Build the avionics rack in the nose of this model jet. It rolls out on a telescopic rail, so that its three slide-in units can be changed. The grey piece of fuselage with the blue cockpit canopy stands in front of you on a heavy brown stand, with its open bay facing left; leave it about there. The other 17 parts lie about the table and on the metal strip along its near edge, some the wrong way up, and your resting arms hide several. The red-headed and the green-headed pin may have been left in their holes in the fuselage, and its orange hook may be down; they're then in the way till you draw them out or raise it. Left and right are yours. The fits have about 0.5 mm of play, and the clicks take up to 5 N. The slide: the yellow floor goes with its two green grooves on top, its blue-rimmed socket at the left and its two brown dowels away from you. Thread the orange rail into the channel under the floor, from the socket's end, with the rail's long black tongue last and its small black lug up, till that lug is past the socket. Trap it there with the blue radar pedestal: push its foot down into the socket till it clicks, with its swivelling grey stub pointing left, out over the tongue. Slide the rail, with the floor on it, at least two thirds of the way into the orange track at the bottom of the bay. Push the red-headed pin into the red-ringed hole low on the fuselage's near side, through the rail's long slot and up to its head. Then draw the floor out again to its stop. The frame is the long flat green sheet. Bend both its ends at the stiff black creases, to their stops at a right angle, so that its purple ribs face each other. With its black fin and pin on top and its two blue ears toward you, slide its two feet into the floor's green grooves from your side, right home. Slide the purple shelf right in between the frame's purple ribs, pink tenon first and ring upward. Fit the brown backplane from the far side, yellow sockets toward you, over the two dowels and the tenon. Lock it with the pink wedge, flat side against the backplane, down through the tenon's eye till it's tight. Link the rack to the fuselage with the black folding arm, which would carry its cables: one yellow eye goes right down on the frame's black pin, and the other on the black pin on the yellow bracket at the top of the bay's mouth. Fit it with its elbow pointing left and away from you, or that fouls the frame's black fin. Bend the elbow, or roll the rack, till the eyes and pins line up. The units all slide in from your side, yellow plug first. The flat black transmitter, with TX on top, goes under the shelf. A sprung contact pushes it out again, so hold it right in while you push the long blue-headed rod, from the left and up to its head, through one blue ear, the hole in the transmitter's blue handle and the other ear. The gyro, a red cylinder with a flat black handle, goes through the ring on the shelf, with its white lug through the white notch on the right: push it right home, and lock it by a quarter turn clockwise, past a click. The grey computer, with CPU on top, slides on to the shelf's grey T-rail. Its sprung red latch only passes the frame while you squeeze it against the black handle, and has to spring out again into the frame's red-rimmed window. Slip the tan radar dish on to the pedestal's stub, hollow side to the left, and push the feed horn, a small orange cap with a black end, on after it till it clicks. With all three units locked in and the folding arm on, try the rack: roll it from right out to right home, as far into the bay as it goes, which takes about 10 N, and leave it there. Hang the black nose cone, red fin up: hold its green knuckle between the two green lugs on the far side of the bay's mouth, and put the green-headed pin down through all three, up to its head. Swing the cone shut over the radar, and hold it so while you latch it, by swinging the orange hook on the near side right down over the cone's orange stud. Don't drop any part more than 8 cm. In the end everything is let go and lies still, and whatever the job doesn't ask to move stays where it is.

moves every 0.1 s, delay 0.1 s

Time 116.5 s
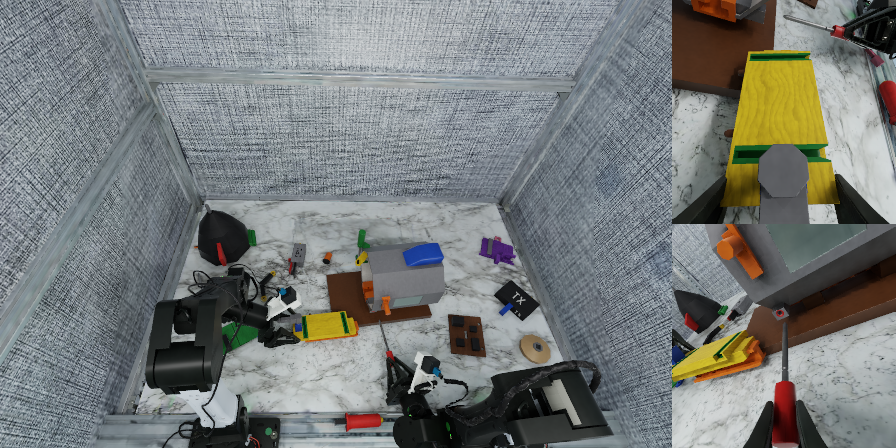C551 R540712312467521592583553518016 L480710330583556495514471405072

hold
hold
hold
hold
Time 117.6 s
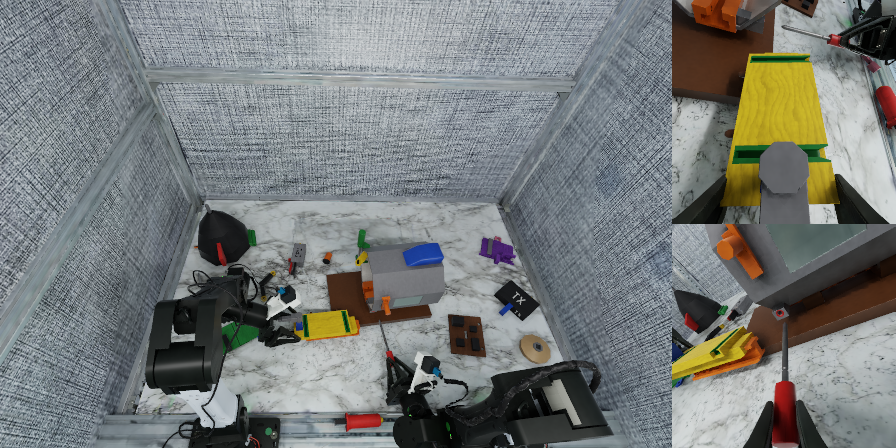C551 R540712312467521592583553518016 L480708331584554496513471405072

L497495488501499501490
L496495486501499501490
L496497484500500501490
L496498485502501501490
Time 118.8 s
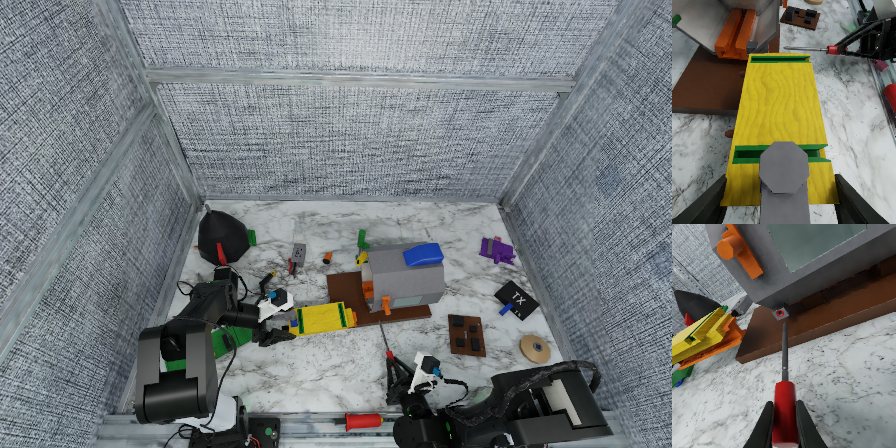C551 R540712312467521592583553518016 L477701330586551508514492401072

L497500487503501501490
L497499488504501501490
L497501487503501501490
L499503487
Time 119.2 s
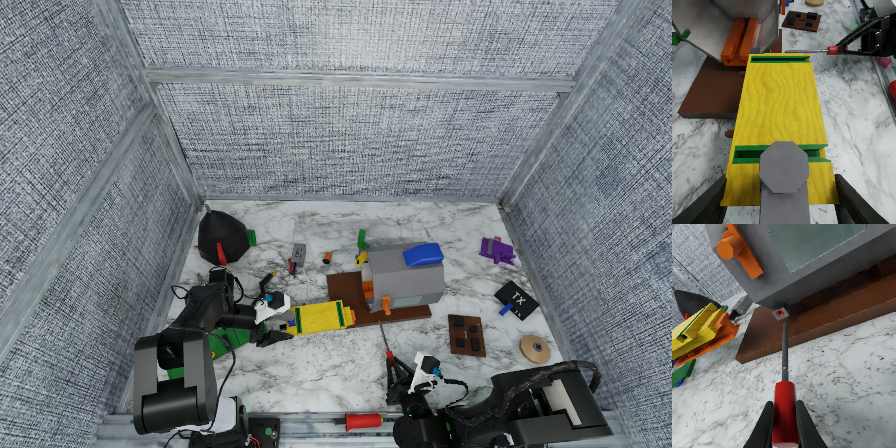C551 R540712312467521592583553518016 L476699330586550512514499401072

L500506487498501502490
L500507487496501502490
L500507487495500502490
L500507488495500502490
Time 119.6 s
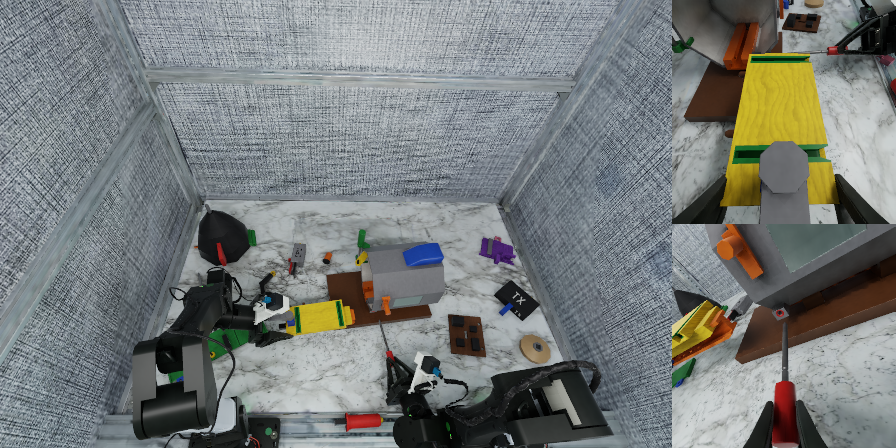C551 R540712312467521592583553518016 L476699330586549512513502401072

L500506490496500502490
L499505494497500502490
L498504496
L498504498
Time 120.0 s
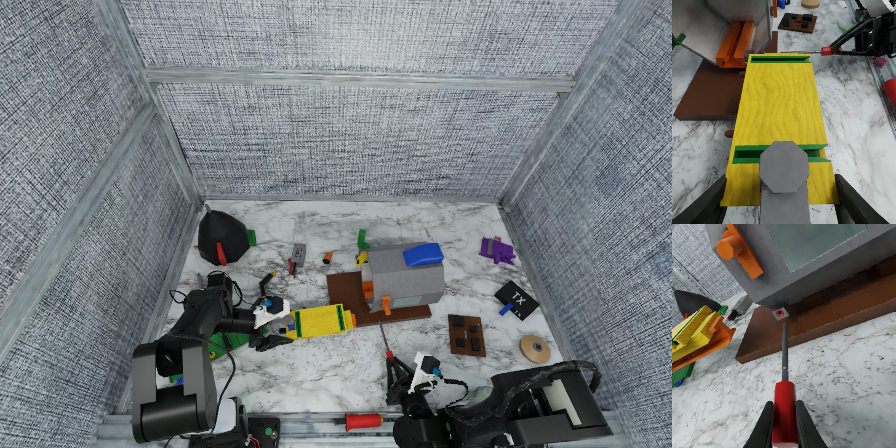C551 R540712312467521592583553518016 L476699328586549511513499401072

L498504499
L498503499
L499503499
L499502500
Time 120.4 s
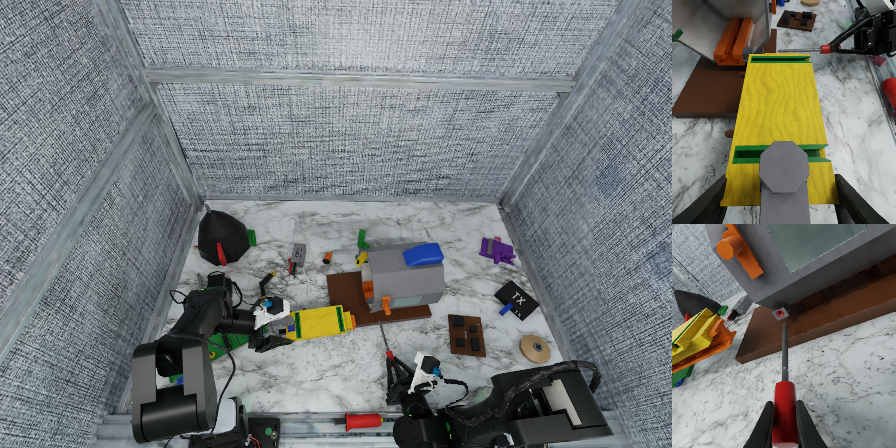C551 R540712312467521592583553518016 L476700327586550510513498401072

hold
hold
hold
hold
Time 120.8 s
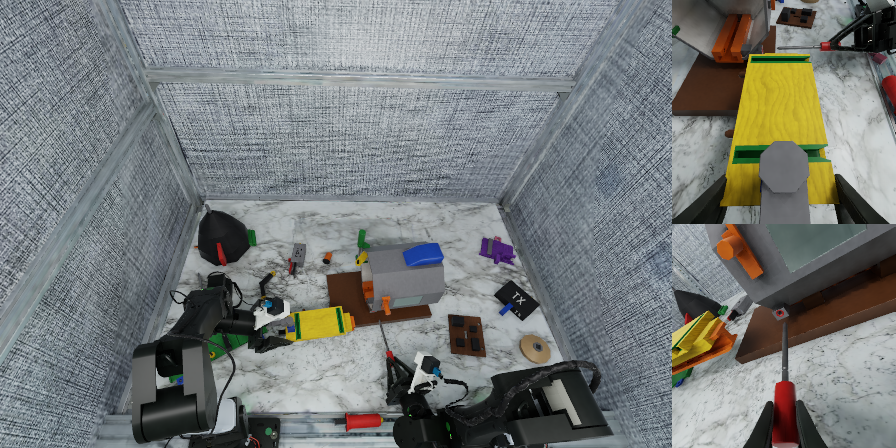C551 R540712312467521592583553518016 L476700327585551510513498401072

L501502512
L503504523500498500490
L504505533
L505505541501497500490
L505504543502497500490
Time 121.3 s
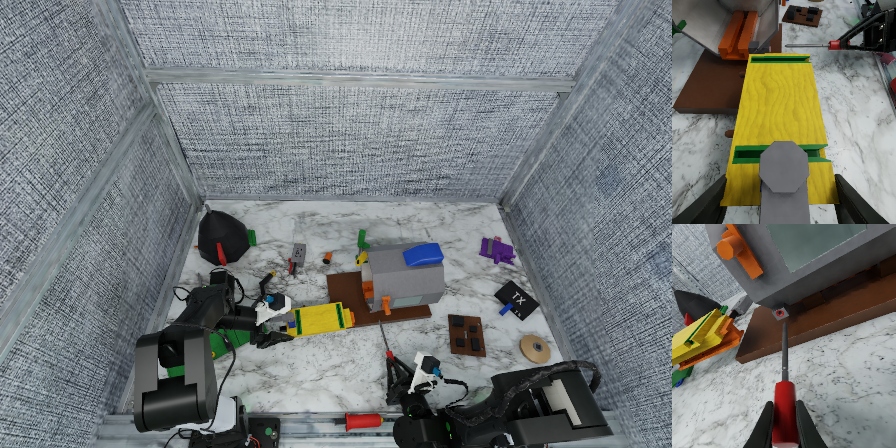C551 R540712312467521592583553518016 L476702331585551511515496401072

L505504543502497500490
L504503533502497500490
L504502531
L505501528
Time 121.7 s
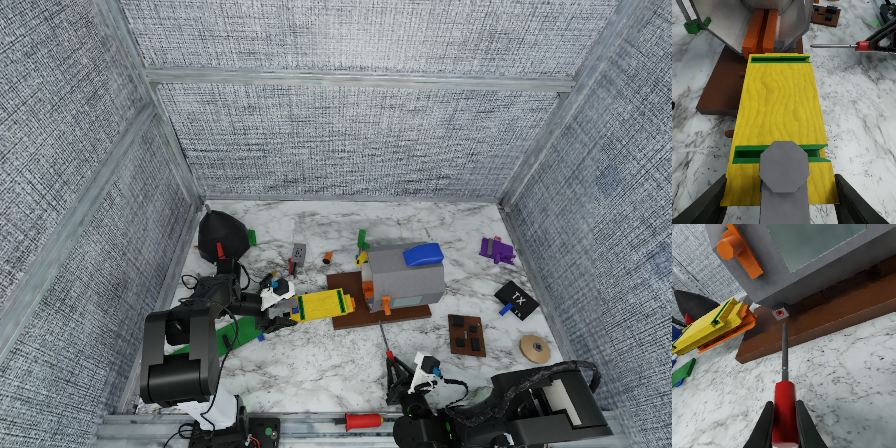C551 R540712312467521592583553518016 L477703341585551513518496402072

L505501529502501500490
L504500524
L504500521
L505499517502502500490
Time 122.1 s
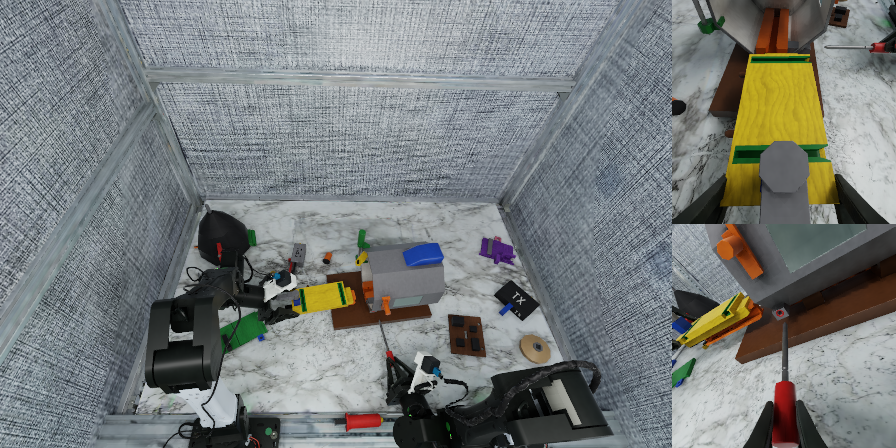C551 R540712312467521592583553518016 L478704347585551513518496402072

L506500517502503500490
L506500517502503500490
L505500515502504500490
L505500514502504500490
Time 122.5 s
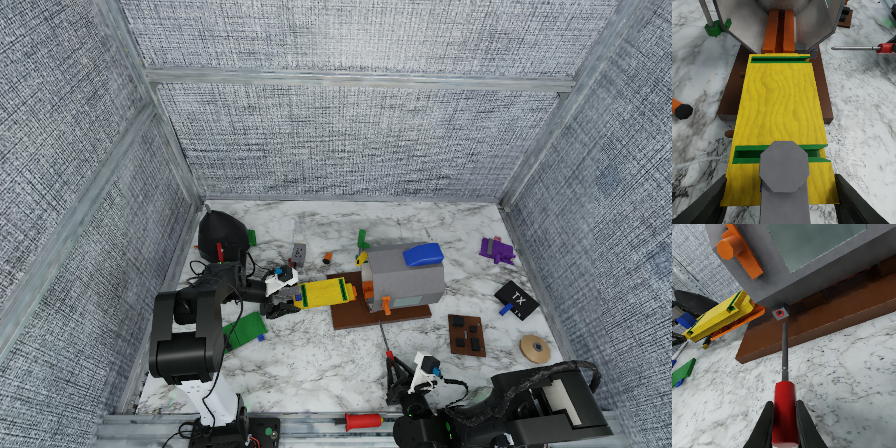C551 R540712312467521592583553518016 L478704350585551512516496401072

L505500512502504500490
L505500509502503500490
L504499506502502500490
L504499506
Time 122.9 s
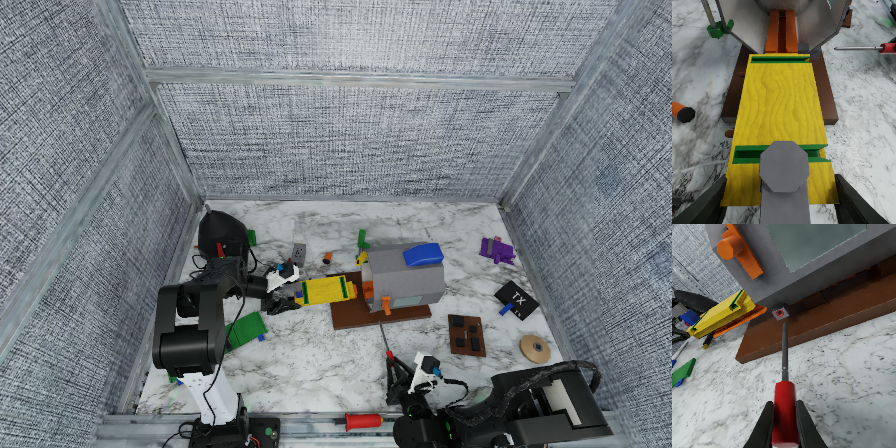C551 R540712312467521592583553518016 L479704352585552510514496401072

L503499506503502500490
L503499506503502500490
L503500506
L502501504
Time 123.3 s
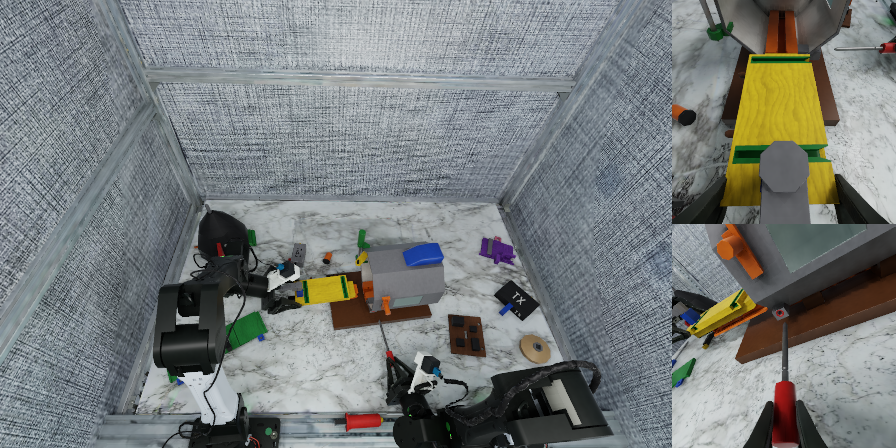C551 R540712312467521592583553518016 L479704353585552510513497401072

L501500502
hold
L500499502
hold
L503499502
L506499501
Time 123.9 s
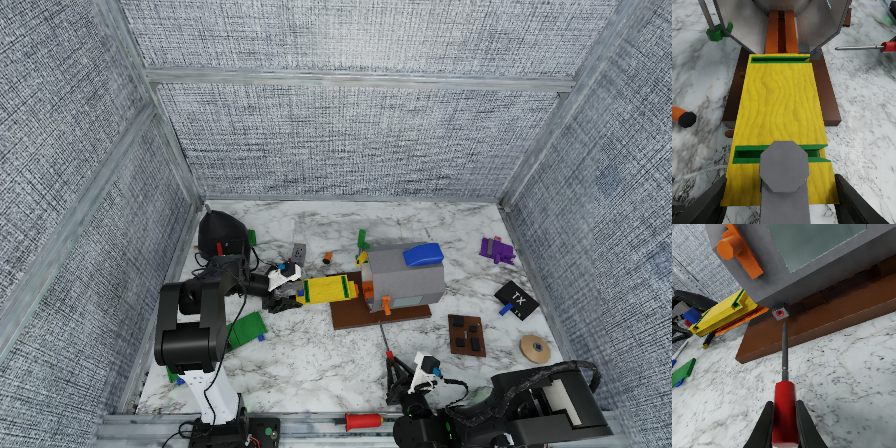C551 R540712312467521592583553518016 L480704353585551510513498401072

L507499501
L508500500
L508500500
L507500500
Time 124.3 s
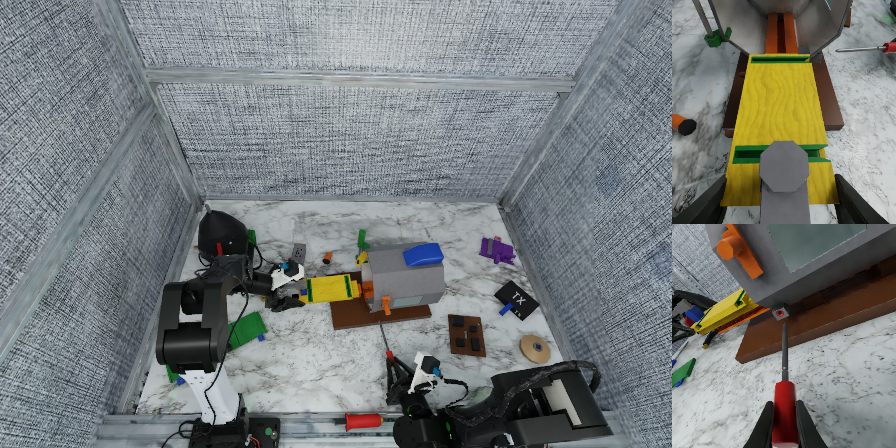C551 R540712312467521592583553518016 L482704354585551509511499401072

L504500498
L501501497498498500490
L499501497
L499501496
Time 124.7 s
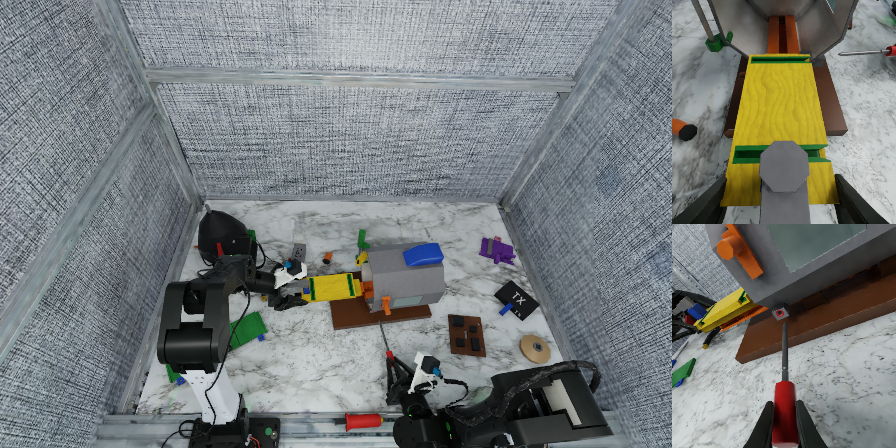C551 R540712312467521592583553518016 L484704355585551510511499401072

L499501496
L499501496
L499499498
L499498499
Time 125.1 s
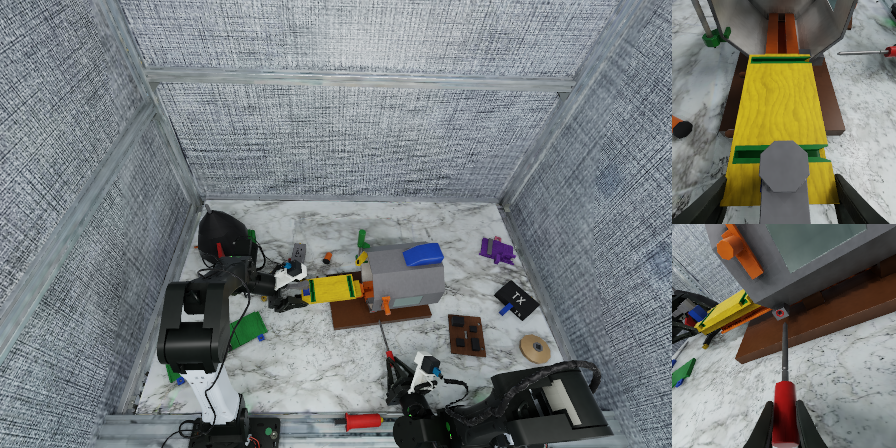C551 R540712312467521592583553518016 L484705354585551509512497401072

L499497500
L500497500
hold
hold
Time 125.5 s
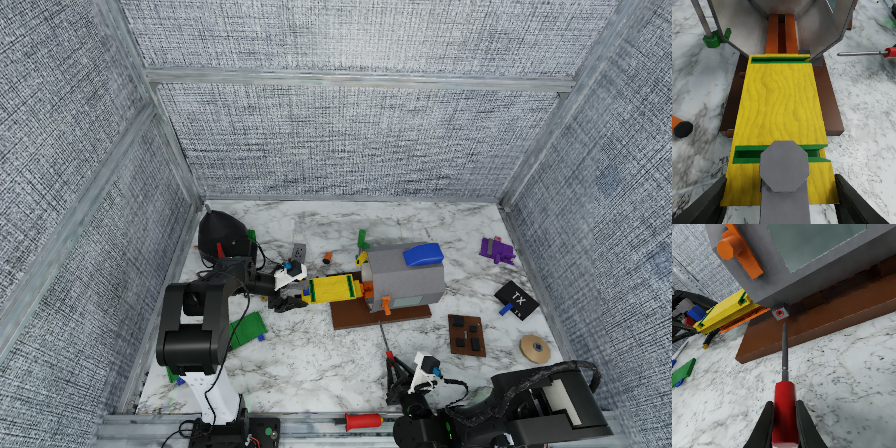C551 R540712312467521592583553518016 L483704354585551510513498401072

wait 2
L501500500
L503500501
L504500501
L504500501
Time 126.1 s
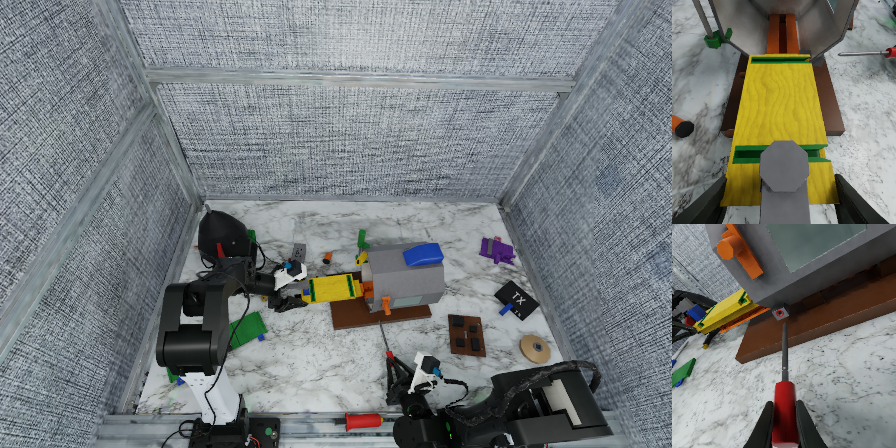C551 R540712312467521592583553518016 L484704354585551510513498401072

L504500500
L504500500
L504499500
L504499500
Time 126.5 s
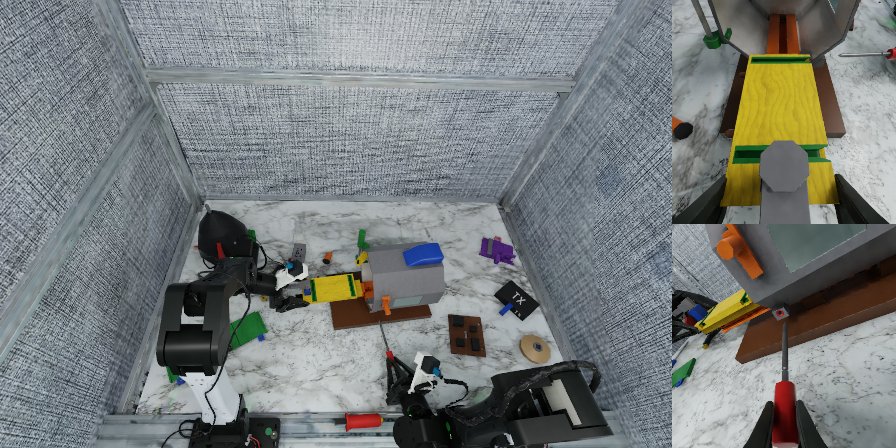C551 R540712312467521592583553518016 L484705354585551510513497401072

L505499501
L506499501
L508499501
L509499502
